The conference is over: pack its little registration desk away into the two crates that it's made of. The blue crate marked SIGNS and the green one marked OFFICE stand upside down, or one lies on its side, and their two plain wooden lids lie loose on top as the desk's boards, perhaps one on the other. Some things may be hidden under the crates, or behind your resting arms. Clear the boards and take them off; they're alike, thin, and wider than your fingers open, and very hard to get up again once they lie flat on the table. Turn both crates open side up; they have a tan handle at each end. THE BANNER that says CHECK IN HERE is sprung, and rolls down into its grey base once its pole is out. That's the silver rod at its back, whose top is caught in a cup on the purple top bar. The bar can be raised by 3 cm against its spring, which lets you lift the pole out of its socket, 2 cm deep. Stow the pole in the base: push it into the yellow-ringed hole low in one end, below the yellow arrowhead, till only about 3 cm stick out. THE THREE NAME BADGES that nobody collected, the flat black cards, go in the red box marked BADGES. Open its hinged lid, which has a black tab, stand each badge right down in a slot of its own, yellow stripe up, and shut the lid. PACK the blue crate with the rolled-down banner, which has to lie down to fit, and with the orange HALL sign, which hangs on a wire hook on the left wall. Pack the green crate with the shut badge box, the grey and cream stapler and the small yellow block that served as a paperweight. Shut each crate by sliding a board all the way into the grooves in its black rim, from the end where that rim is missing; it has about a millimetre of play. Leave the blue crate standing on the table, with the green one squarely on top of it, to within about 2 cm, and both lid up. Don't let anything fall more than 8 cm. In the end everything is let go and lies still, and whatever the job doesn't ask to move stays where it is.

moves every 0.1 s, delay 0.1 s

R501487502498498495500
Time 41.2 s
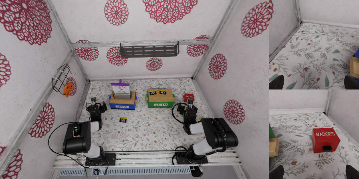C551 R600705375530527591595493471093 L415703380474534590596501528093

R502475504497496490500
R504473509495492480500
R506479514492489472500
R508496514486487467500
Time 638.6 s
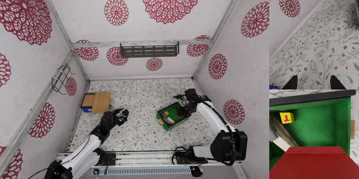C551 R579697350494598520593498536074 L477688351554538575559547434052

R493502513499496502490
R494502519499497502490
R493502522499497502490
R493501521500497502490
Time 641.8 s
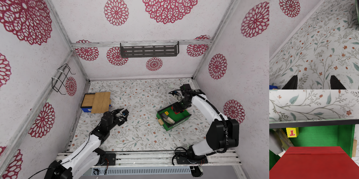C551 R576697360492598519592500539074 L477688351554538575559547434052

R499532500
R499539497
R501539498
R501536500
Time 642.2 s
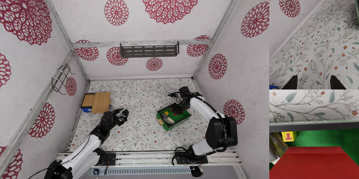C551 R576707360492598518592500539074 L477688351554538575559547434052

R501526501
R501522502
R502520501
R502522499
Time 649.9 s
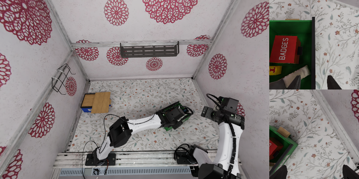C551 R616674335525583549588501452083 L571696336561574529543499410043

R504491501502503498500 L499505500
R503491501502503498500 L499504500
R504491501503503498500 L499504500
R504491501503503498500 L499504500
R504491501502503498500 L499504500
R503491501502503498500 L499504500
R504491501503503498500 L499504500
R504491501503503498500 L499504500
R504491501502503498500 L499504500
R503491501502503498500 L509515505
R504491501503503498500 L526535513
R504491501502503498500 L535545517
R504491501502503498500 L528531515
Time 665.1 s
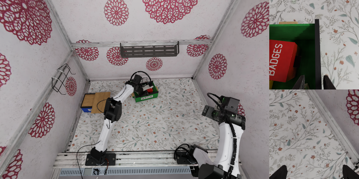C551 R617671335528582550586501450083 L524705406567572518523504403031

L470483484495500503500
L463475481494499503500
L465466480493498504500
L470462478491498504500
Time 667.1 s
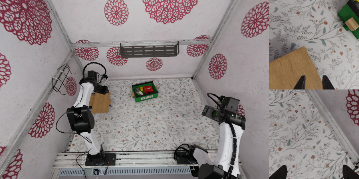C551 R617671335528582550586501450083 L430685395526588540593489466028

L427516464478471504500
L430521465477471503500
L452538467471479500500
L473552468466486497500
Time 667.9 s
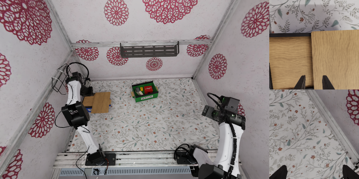C551 R617671335528582550586501450083 L403691391513596524599487500028

L504519472484497498500
L503518474485497498500
L503519475485497498500
L502519476486498498500
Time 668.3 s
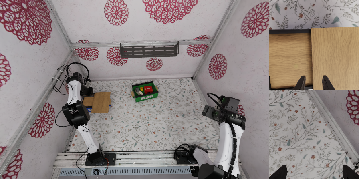C551 R617671335528582550586501450083 L404692390513597522599487500028

L502518476486498498500
L502518476486498499500
L503519476486498499500
L503519476486498498500
L502519476486498498500
L502519476486498498500
L503519477486498498500
L503519477486498498500
L503519477486498498500
L502519476486498498500
L503519476486498498500
L503518478487498498500
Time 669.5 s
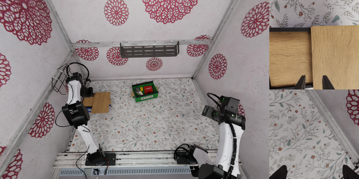C551 R617671335528582550586501450083 L404692389513597521599487501028

L503518480488498499500
L502518480488498499500
L502518481488498498500
L503518481488498498500
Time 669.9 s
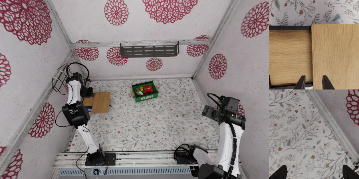C551 R617671335528582550586501450083 L403692389512597520599487501028

L503517481488498498500
L503517481489498498500
L503516481489498498500
L503516482489498498500
L503516481489498498500
L503516482489499498500
L503516482489499498500
L503516482489499498500
L503516482489499498500
L503516482489499498500
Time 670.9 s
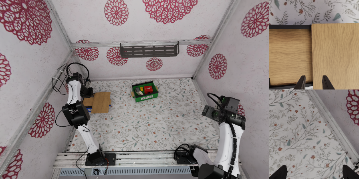C551 R617671335528582550586501450083 L404692388513597519599487501028

L502515483490499499500
L501512487492499499500
L501507491495499499500
L501504495
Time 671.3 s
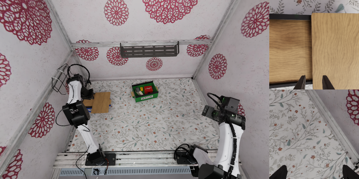C551 R617671335528582550586501450083 L404695385514598512599486503028

L501502496
L501502497
L500502496
L500502497
L501502497
L501509497
L501515498
L501518498
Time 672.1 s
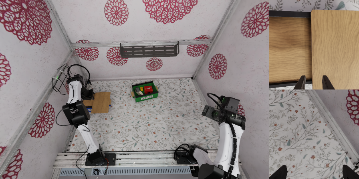C551 R617671335528582550586501450083 L405698384515598510599485503028

L500511501
L499507503
L498505504
L498507502
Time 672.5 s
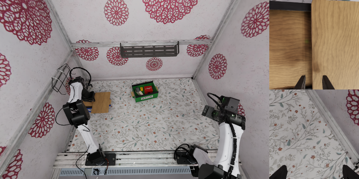C551 R617671335528582550586501450083 L405702384515598509599485503028

L499504502
L499505501
L499505501
L499506501
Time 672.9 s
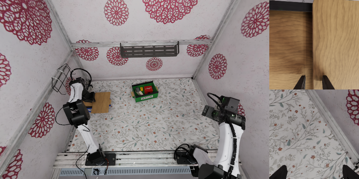C551 R617671335528582550586501450083 L405703384515598509599485503028

L500505500
L500505500
L499505500
L499505500
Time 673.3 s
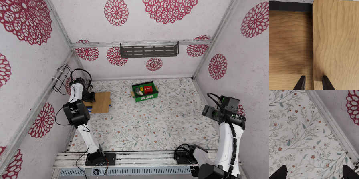C551 R617671335528582550586501450083 L405703384515598510599485503028

L499505500
L500505500
L500505500
L500505500
L505505501
L510505501
L515505501
L520505501
L524505501
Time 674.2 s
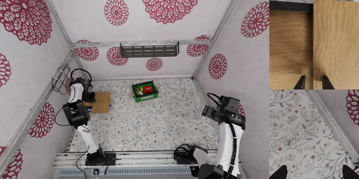C551 R617671335528582550586501450083 L405703384513599511599487504028

L526505501
L521505499
L516505498
L513506497
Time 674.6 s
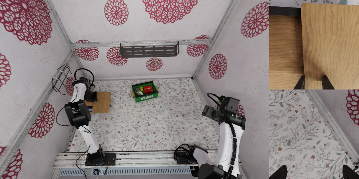C551 R617671335528582550586501450083 L409703385511599512599488504028

L513505497499501497500
L512498497499501497500
L510491497498501497500
L509483497499501497500
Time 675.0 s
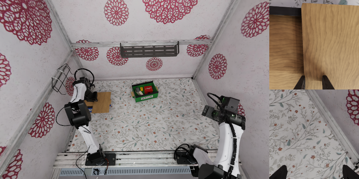C551 R617671335528582550586501450083 L409703385511599512599488504028

L507476498
L505481498
L504489497
L504497496
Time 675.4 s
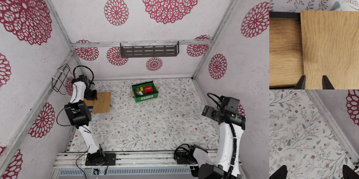C551 R617671335528582550586501450083 L410698385512599512599487504028

L504497498
L503497499
L503497500
L503497501
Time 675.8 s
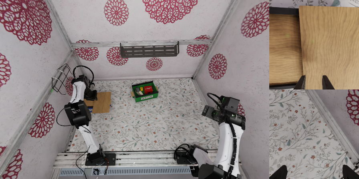C551 R617671335528582550586501450083 L410698384513599511599487504028

L503497501
L503497501
L503497501
L503497501
L502497501
L502497501
L502497501
L502497501
L502497501
L502497501
L501497501
L501497501
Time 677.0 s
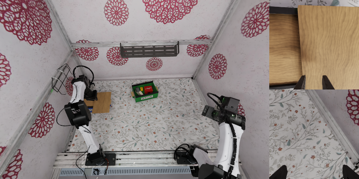C551 R617671335528582550586501450083 L411698384514599510599486504028

L501498501
L501498501
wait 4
R486502505501498504500 L499496494502498501500
R471504509501497507500 L498493487503496502500
R460506513501497511500 L498490481504494503500
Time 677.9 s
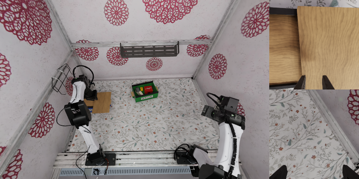C551 R611672338523582552589504455083 L412699382515599509599485505028

R469506507500500510500 L497485485506495504500
R471507506500502510500 L493477483510493506500
R468509507499502511500 L490477476512491508500
R461510510499501512500 L489477467512488508500
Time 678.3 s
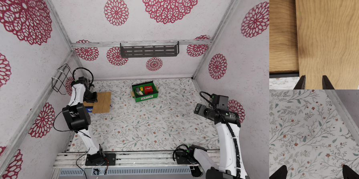C551 R601672341514583554590512459083 L413696376512598514599487508028

R473510507499503510500 L487479476511489508500
R474510508499504510500 L486478479513489508500
R471510510499503510500 L486481477512488508500
R462510514500501512500 L487483468511487508500
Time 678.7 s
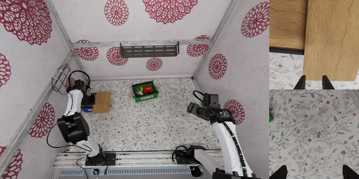C551 R590674343504584554590521462083 L411690366506597524598490517028

R472509511500502509500 L487482477510489508500
R472509512500503510500 L487481477511489509500
R468508513500502511500 L487483475511488509500
R461509516500500512500 L487484467511487508500
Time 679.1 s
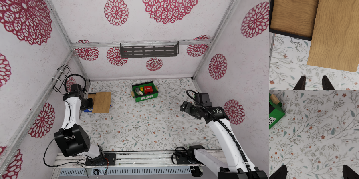C551 R579675347494584554589529464083 L410685357498595532597494525028

R470509513500501510500 L487483474510489508500
R469508513501501510500 L487482475511489508500
R466507514501501511500 L487484473510488508500
R458508516501499513500 L487485466510487508500
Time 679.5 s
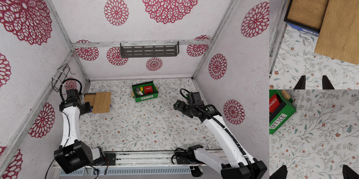C551 R566677351484582555586539467083 L408679347488591541593496535028

R468507514500500510500 L488486474509489507500
R468507514500500511500 L490488478508490507500
R465506515501500511500 L491492480506491506500
R457507516501498513500 L491494477505490505500
